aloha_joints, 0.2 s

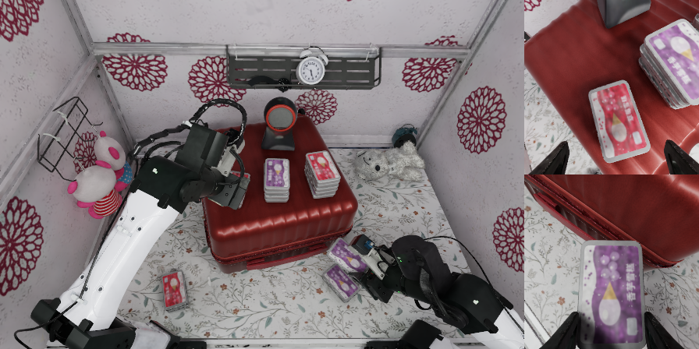R joints 39 38 44 -53 0 -13, 163 -169 194, 54 43 -72, 74 -65 17, 60. L joints -29 82 99 -68 -4 3, 307 147 334, 60 -25 -76, -48 -87 -10, 86. Camera -121 77 879, 64 -2 -77, -1 -100 1
[-0.502, 1.431, 1.736, -1.188, -0.074, 0.051, 0.94, 0.679, 0.656, 0.764, -0.920, -0.007, -0.222, 0.65]

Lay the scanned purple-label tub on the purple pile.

[-0.539, 1.566, 1.905, -1.479, -0.140, -0.263, 0.96, 0.669, 0.618, 0.518, -0.734, 0.004, 0.026, 0.53]
